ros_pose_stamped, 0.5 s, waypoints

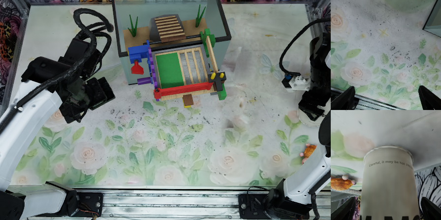R 296 -467 72, -31 -38 -87, 77 -64 1, 94. L 263 219 160, 14 -1 -99, 50 -86 8, 93. Camera -1 3 844, 34 2 -94, 1 -100 -2
right_pose: {position: {x: 0.2959, y: -0.4674, z: 0.0722}, orientation: {x: 0.876, y: 0.408, z: -0.231, w: 0.111}}
right_gripper: {position: 0.0938}
left_pose: {position: {x: 0.2632, y: 0.2191, z: 0.1600}, orientation: {x: 0.963, y: 0.261, z: 0.067, w: 0.023}}
left_gripper: {position: 0.0930}

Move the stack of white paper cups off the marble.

right_gripper: {position: 0.0942}
left_pose: {position: {x: 0.2513, y: 0.2307, z: 0.1587}, orientation: {x: 0.965, y: 0.261, z: -0.016, w: 0.011}}
left_gripper: {position: 0.0938}
